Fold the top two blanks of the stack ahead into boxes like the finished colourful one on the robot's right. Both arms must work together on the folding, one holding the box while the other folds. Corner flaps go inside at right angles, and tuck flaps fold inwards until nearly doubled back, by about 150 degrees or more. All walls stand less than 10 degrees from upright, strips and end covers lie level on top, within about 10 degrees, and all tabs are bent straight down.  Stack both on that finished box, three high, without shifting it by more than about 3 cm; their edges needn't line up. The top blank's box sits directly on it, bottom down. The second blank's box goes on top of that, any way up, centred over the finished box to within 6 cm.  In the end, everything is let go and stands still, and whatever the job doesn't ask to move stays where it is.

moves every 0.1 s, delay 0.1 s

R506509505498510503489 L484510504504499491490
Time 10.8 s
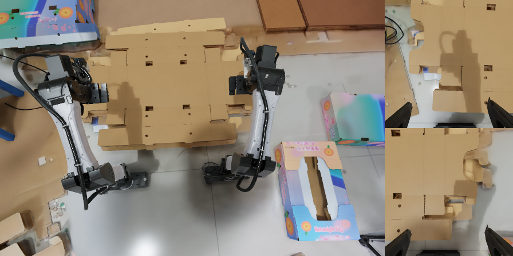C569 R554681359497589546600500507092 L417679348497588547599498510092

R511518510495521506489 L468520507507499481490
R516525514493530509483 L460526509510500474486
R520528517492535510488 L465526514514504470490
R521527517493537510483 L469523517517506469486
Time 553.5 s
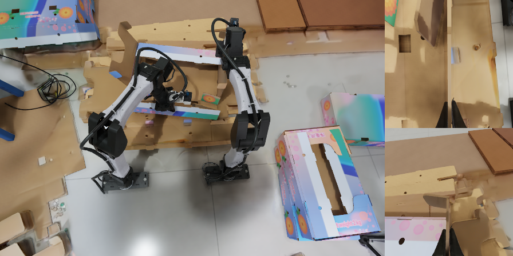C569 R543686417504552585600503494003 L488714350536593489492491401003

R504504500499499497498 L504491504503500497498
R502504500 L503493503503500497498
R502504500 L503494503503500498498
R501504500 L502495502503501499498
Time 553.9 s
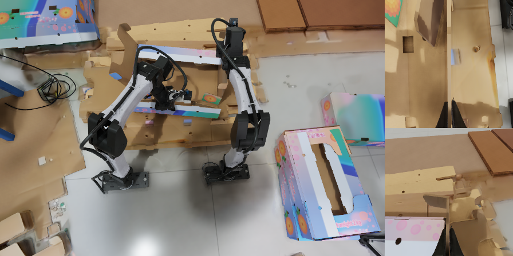C569 R544686417505552585600500495003 L488713350537592489493491401003

R501504500 L501495503503501499498
R500504500 L501496503503500499498
R500504500 L501497502
R499504500
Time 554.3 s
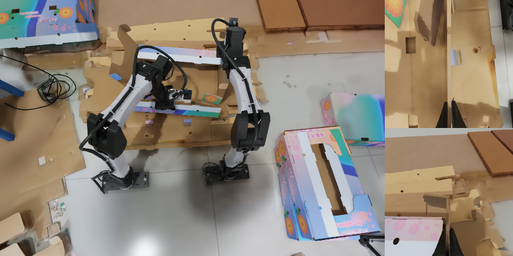C569 R544686417505552585600498495003 L488711350538592491493493400003

R499504500
R499503500
R499503500
R499503500
R499503500
R499503500
R499503500
R499503500
R499503500 L499501501500500500514
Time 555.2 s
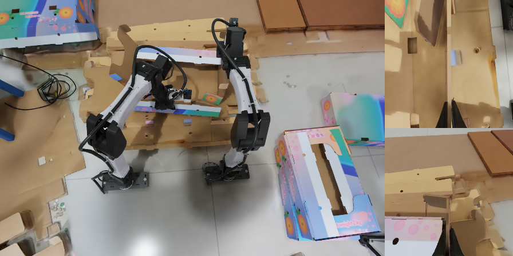C569 R544686417505552585600498495003 L488711351539592492493494400003

R499503500 L499501501500500500509
R499503500 L499502498
R499503500 L497503494496498502500
R499503500 L496503494496497502500
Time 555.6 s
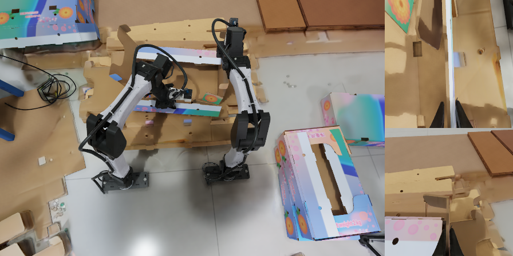C569 R544686417505552585600498495003 L489711352540591494490498400012

R499503500 L497503495496497502500
R498503500 L497501500497497503514
R498503500 L498499506498497503514
R499503500 L499498512499497503523
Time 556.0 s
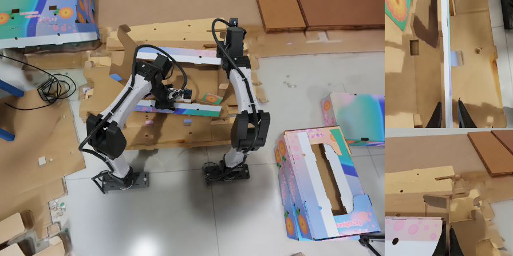C569 R544686417505552585600498495003 L489710351540592493491496400021

R499503500 L500502515498497504516
R498503500 L499507516497497505523
R498503500 L497508517497497506516
R499503500 L497505518500497505508
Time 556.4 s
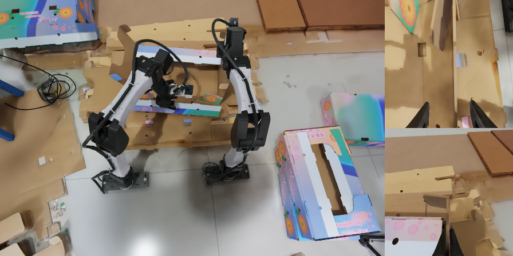C569 R544686417505552585600498495003 L490707354539592494492496400051

R498503500 L496504519502498504500
R498503500 L495505516502498503500
R498503500 L495508515503498503500
R498503500 L495510515504498504500
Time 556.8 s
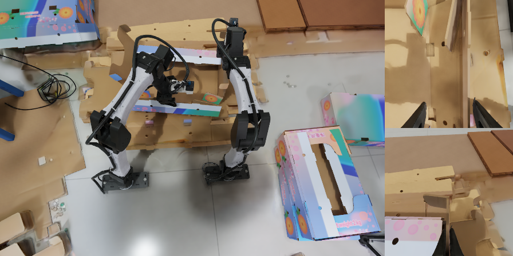C569 R544686417505552585600498495003 L490705358538592497493500400055

R498503500 L496510515505498503500
R498503500 L495510514506499503500
R498503500 L494511512506499503500
R498503500 L493511507504499504500
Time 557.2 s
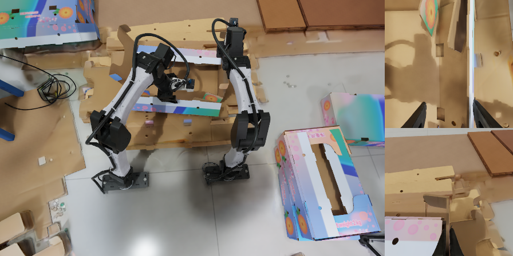C569 R544686417505552585600498495003 L491705362539592504493507400055

R498503500 L492507503502499504500
R498503500 L493505501501499503500
R499503500 L493504501501499503500
R498503500 L493504500
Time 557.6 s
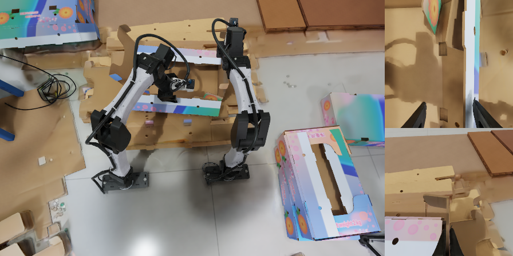C569 R544686417505552585600498495003 L491706363538592506494509401055

R498503500 L493504500
R498503500 L495503501
R498503500 L497503501
R498503500 L498502501
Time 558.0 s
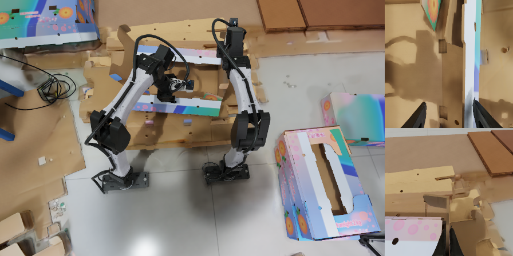C569 R544686417505552585600498495003 L489707363536593506494509401055

R498503500 L498501500
R498503500
R498503500
R498503500
